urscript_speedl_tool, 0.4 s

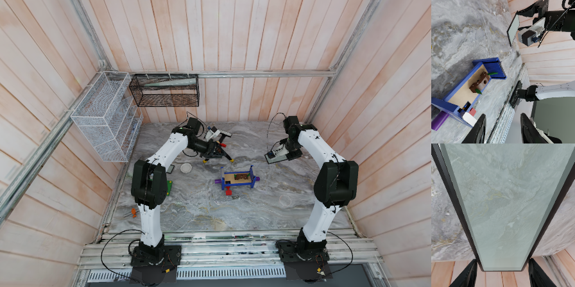R 367 755 542, 18 95 24, -29 -19 94, 55. L 26 683 486, 88 47 -10, 42 -85 -31, 38. Camera 880, 0 78 63, 100 0 0

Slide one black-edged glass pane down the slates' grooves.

speedl(in_tool([0.091, 0.026, -0.061, -0.19, 0.06, -0.18]), a=5) # right
rq_move(141) # right
speedl(in_tool([-0.001, 0.001, 0.007, 0.00, 0.00, 0.00]), a=5) # left
rq_move(153) # left
